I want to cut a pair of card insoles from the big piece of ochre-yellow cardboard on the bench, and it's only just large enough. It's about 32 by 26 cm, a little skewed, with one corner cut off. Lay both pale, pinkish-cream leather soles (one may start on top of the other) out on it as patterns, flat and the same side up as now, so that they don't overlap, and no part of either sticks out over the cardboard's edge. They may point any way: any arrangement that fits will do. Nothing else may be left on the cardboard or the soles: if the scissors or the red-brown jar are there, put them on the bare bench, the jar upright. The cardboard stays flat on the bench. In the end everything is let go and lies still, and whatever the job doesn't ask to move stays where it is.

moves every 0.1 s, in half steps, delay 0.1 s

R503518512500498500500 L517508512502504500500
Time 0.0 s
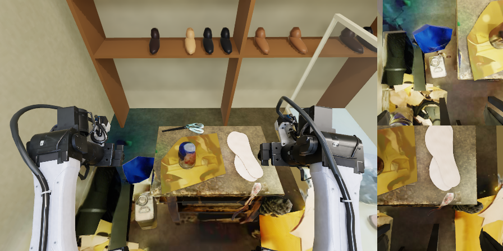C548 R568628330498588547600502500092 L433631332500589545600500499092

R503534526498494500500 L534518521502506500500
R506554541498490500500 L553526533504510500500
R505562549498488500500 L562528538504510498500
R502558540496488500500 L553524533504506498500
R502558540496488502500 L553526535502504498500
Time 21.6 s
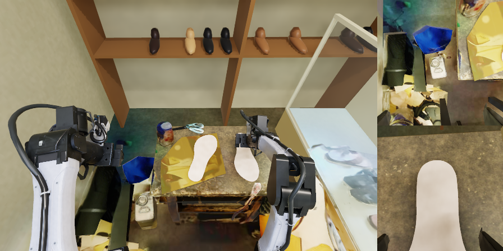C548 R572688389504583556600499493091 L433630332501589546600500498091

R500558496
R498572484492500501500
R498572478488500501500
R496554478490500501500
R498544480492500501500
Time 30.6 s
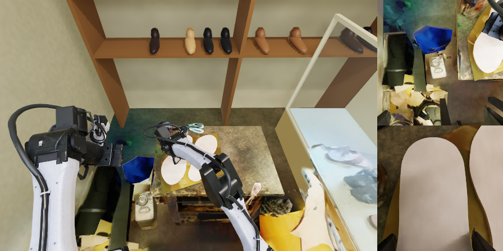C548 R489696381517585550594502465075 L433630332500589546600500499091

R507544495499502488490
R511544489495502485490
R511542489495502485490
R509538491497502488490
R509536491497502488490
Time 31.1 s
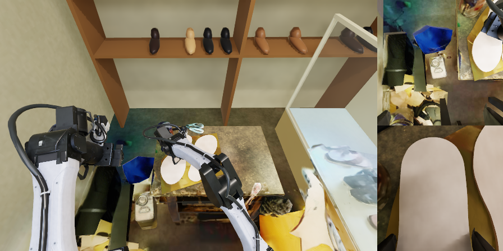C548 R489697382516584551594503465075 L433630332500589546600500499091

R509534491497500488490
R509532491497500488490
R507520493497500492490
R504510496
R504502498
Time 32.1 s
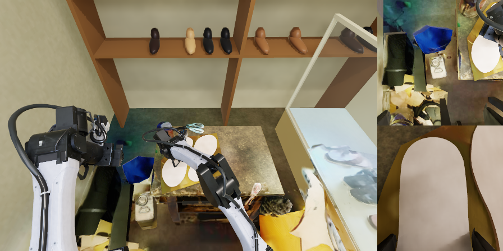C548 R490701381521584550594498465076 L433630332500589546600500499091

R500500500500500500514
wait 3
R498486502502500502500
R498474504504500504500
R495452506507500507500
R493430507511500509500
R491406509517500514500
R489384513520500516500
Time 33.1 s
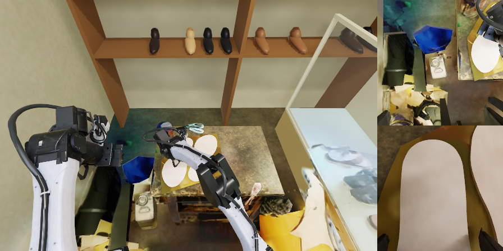C548 R490700381521584550593498465091 L433630332500589546600500499091

R498368502515496516500
R509368491509494511500
R525366474501488508500
R532364465497484510500
R539362456493480511500
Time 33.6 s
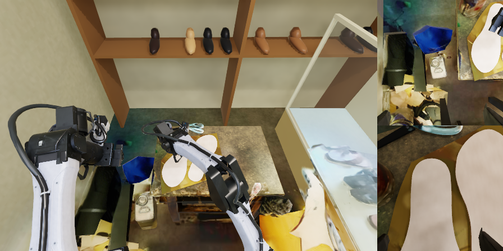C548 R492683377518583552594500467091 L433630332500589546600500499091

R547370452491480509500
R551378451489480509500
R547384448489478509500
R541384452491478509500
R536376457493480511500
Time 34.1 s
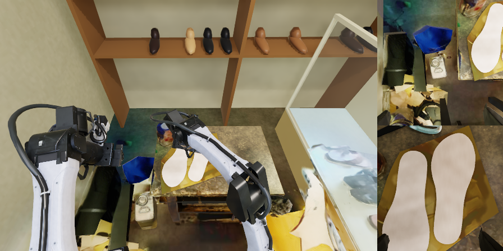C548 R504663365515589542597495477091 L433630332500589546600500499091

R527382467499482514500
R523394474501484514500
R512424483503488512500
R503446494505490513500
R496460498507494513500
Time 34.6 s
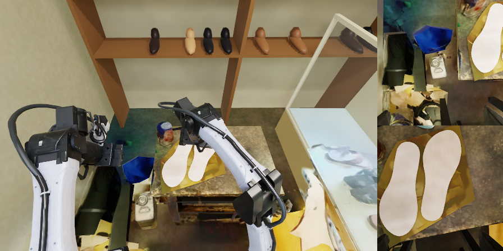C548 R510649359511592537599494485091 L433630332500589546600500499091

R498464498507496511500
R500462498507498511500
R500462498507498511500
R500464498507498511500
R502474498505498507500
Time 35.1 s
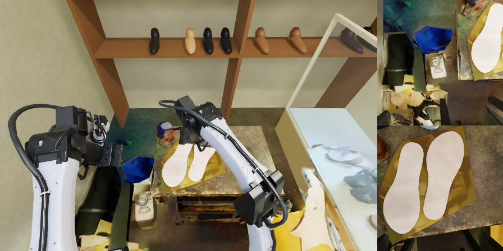C548 R509647359508592538599497487091 L433630332500589546600500499091

R500488500
hold
R498506502
R500506502
R500506502
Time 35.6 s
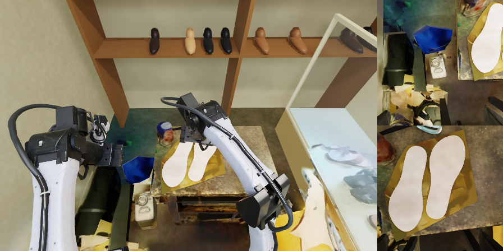C548 R510644358505591540599500488091 L433630332500589546600500499091

R500506502
R500506502
R500506502
R500506502
R500504502
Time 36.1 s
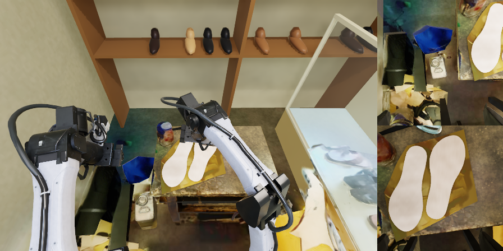C548 R510644359505591540599500488091 L433630332500589546600500499091

R500504502
R500506502
R500504502
R500504500
R500504500
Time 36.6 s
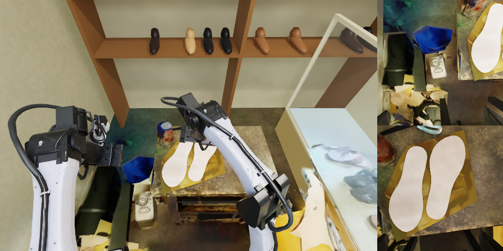C548 R510644359505591540599500488091 L433630332500589546600500499091

R500504500
R500504500
R500504500
R500504500
R500504500
R500504500
done
